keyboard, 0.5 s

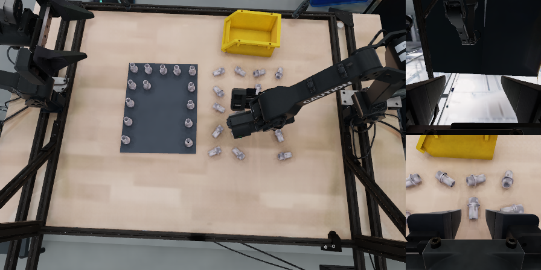R 182 719 342, 4 72 70, 100 -1 -5, 34. L -212 406 305, 100 4 -4, 4 -1 100, 80. Camera 768, 1 96 28, 100 -1 0

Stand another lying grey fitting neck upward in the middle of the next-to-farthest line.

R> f26 w5 e1
